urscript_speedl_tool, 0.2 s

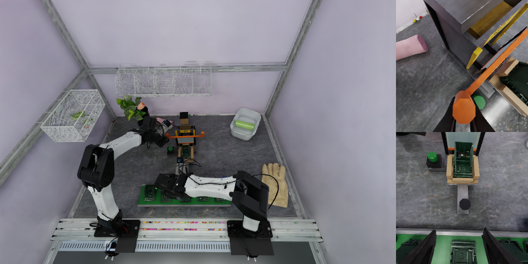R -89 770 344, -2 73 68, 100 -2 5, 64. L -203 786 586, 41 79 46, 75 0 -66, 18. Camera 884, -1 77 63, 100 2 0

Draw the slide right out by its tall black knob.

speedl(in_tool([-0.007, 0.052, 0.121, -0.06, -0.03, -0.04]), a=5) # right
rq_move(79) # right
speedl(in_tool([0.053, 0.010, -0.096, -0.03, -0.06, -0.03]), a=5) # left
rq_move(255) # left
